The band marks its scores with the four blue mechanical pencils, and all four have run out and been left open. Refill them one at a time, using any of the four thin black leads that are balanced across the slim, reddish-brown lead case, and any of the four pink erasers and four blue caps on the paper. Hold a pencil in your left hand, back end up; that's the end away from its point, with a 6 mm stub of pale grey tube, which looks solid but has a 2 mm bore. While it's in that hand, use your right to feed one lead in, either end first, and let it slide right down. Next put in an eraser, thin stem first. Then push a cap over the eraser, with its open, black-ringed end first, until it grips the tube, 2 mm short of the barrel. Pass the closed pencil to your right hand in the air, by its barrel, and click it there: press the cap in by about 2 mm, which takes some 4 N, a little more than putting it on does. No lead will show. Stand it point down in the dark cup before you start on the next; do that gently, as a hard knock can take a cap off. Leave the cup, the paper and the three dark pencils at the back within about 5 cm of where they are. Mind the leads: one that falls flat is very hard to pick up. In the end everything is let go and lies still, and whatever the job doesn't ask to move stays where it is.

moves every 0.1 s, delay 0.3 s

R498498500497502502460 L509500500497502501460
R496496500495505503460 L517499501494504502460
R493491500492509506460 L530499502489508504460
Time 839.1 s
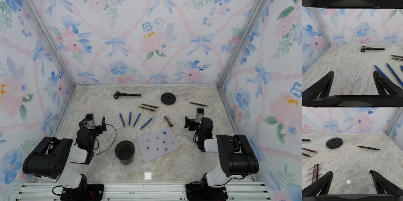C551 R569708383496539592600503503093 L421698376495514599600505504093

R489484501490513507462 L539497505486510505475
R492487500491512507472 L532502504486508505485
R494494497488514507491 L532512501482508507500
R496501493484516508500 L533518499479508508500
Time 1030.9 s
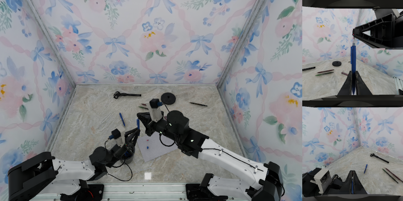C551 R487645344419516556558522579004 L488665339568477569567480428009

R501506500499500499500
R501507500
R501504500
R501503500
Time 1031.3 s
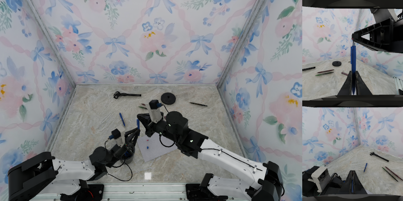C551 R487647344419518556558522578004 L488665339568477570567480428009

hold
hold
hold
R501499500500500500520
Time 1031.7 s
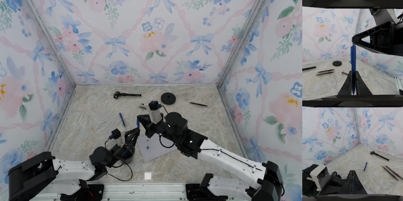C551 R487648344419518555558522578004 L487666339568477570567480429009

R501499500500500499520
R501499501500500500512
R501498500
R500498500
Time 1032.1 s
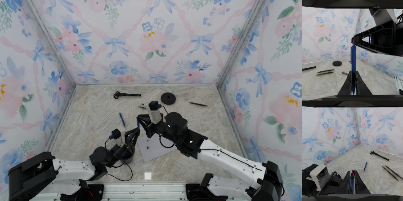C551 R487648344419518555558522578023 L488666339568477570567480428009

R500498499
R500498500
R500498500
R505497497500499499500
R510496494
R520496487500499497500
R529497482501499496500
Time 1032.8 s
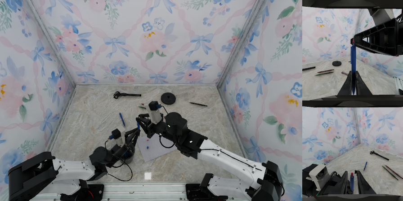C551 R487649344419519555558522578024 L488666339568477569567480428009

R533512482500499493500
R532530485499499490500
R528542488498499489500
R520550492498498488500
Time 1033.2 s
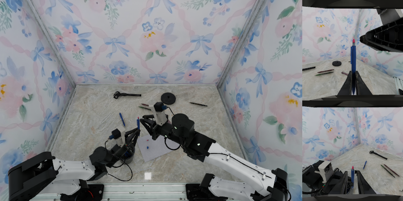C551 R495645339419518555558521579024 L488666339568477569567480428009

R513550496499498490500
R508548498500497491500
R504531499501497494500
R500525502502498496500
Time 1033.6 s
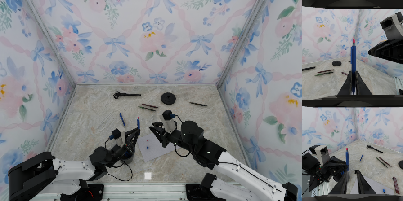C551 R503661336422530554560517578024 L488666339568477569567480428009

R497524504504498497500
R497535505503498496500
R498527504503498496500
R496524505503498497500
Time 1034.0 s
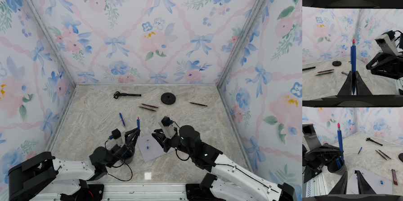C551 R504673336423536553560514578024 L488666339568477569567480428009

R493523507505498498500
R492534508504498496500
R495526506503498497500
R493521506504499498500
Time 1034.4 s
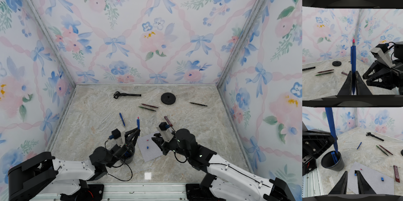C551 R504683336424540552560512579024 L488665339568477569567480428009

R491520508506499499500
R490532508505499497500
R493524506504499497500
R491520505505499498500
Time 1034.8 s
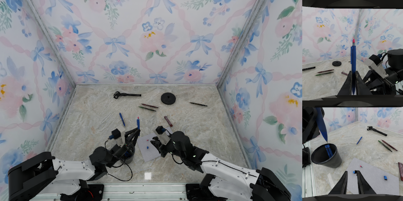C551 R503694338426545550560509579024 L488665339568477569567480428009

R488514506506499500500
R488522505505499498500
R491523504504499498500
R492511504505499500500
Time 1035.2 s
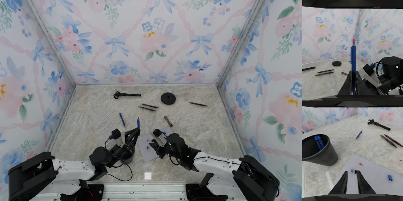C551 R501705339429549550560507580024 L488665339568477569567480428009

R492505504506499501500
R492504503505499501500
R494507501504499499500
R495509500503499499500
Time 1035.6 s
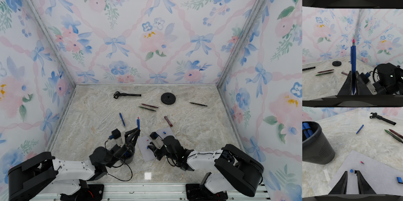C551 R499713340430552550560504580024 L488666339568477569567480428009

R496508500503499499500
R496508500503499499500
R496508499503499499500
R496507499503499499500
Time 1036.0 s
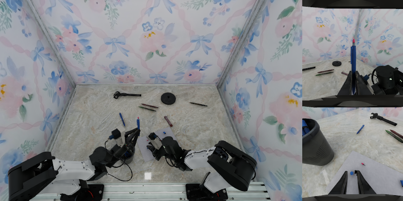C551 R498716340431552550560503580024 L488666339568477569567480428009

R497505499
R499502500
hold
hold
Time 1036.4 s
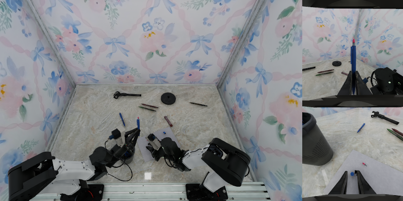C551 R497718340431552550560502580024 L488666339568477569567480428009

R499502499
R500502499
R500502498
R500502498
